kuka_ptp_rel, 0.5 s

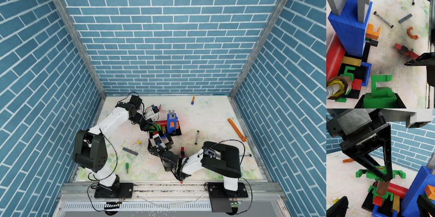R joints 74 109 41 67 53 -11, 247 72 163, 93 36 -4, 36 -91 21, 94. L joints -18 95 77 -55 41 42, 304 92 179, 0 -69 -73, -91 -30 28, 36. Camera -123 35 861, 64 0 -77, 0 -100 -1

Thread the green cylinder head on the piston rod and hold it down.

R: PTP_REL {A1 -0.20, A2 -13.84, A3 -1.30, A4 -24.25, A5 -0.42, A6 9.92}
R: GRIP(94.0)
L: PTP_REL {A1 -1.42, A2 8.16, A3 21.14, A4 -14.37, A5 -11.07, A6 11.91}
L: GRIP(0.0)
